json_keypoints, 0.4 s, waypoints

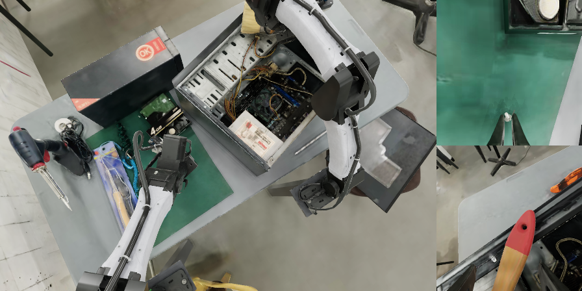R 461 -431 190, 6 -74 -67, -90 25 -35, 67. L 299 55 28, 23 -19 -95, 15 -96 23, 7. Camera 157 11 796, 17 -10 -98, -52 -86 0
{"right": {"points": [454.8, -342.5, 270.4, 500.9, -442.0, 205.0, 421.9, -420.3, 174.6]}, "left": {"points": [272.2, 78.3, 143.0, 301.3, 42.2, 31.5, 297.2, 67.9, 25.3]}}

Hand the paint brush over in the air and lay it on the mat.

{"right": {"points": [455.0, -341.8, 264.2, 469.9, -432.2, 186.1, 451.6, -427.4, 179.6]}, "left": {"points": [272.5, 75.8, 129.0, 299.7, 46.6, 15.4, 296.4, 65.9, 11.4]}}
